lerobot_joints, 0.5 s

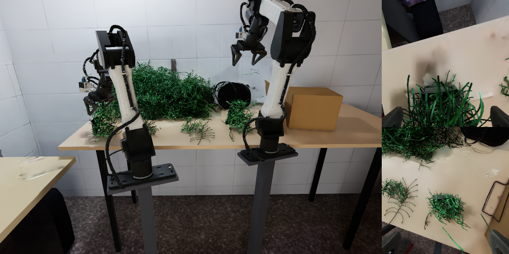R joints -12 76 97 -84 -7 -12, 272 -266 370, 47 3 -88, 3 -100 -1, 94. L joints 10 118 97 -47 -21 -42, 462 375 170, 28 41 -87, 83 -56 0, 94. Camera -587 265 471, 88 -29 -38, -32 -95 -1
{"right_j1.pos": -11.7, "right_j2.pos": 76.3, "right_j3.pos": 97.1, "right_j4.pos": -83.8, "right_j5.pos": -6.9, "right_j6.pos": -11.7, "right_grip.pos": 100, "left_j1.pos": 10.3, "left_j2.pos": 118.3, "left_j3.pos": 96.8, "left_j4.pos": -46.8, "left_j5.pos": -20.7, "left_j6.pos": -41.6, "left_grip.pos": 100}

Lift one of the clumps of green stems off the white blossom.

{"right_j1.pos": -11.7, "right_j2.pos": 76.3, "right_j3.pos": 97.1, "right_j4.pos": -83.8, "right_j5.pos": -6.9, "right_j6.pos": -11.7, "right_grip.pos": 100, "left_j1.pos": 10.3, "left_j2.pos": 119.8, "left_j3.pos": 87.5, "left_j4.pos": -36.9, "left_j5.pos": -20.5, "left_j6.pos": -41.5, "left_grip.pos": 100}
